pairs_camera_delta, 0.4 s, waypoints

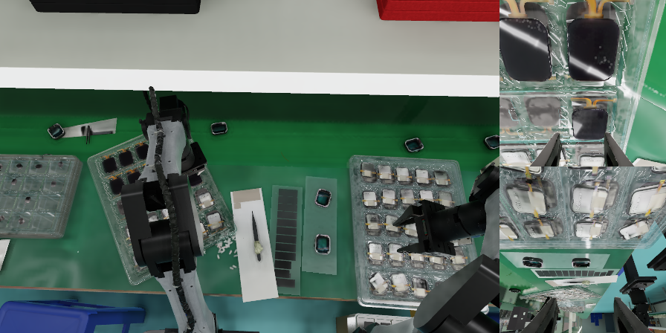R 318 148 711, -48 37 79, -3 90 -44, 53. L -157 22 880, 1 43 90, 89 -41 18, 40. Camera 836, -2 -44 -90

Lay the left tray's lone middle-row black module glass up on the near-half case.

R: position x=+0 y=+1 z=+0 rotation rx=-0.1 ry=+0.1 rz=+0.0 grip=+1 | L: position x=+3 y=+5 z=+9 rotation rx=-1.1 ry=+0.3 rz=-0.1 grip=-1
